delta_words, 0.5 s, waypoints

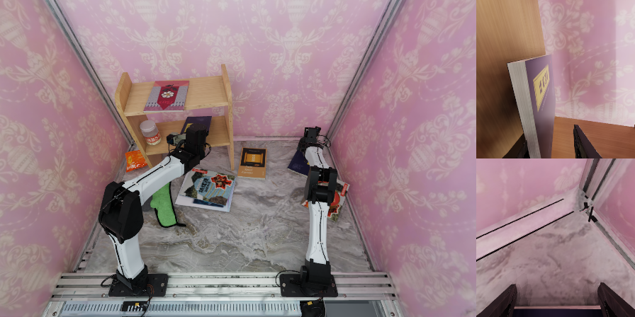R 404 858 785, 40 67 63, 86 -3 -51, 77. L -181 610 662, -17 28 95, 6 -96 29, 41. Camera 885, 0 77 64, 100 0 0

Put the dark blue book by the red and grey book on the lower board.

R left 1 down 2 away 7 tipaway 2 ccw 1 tipright 1 L right 8 down 34 near 22 tipnear 11 cw 3 tipleft 10 open 2
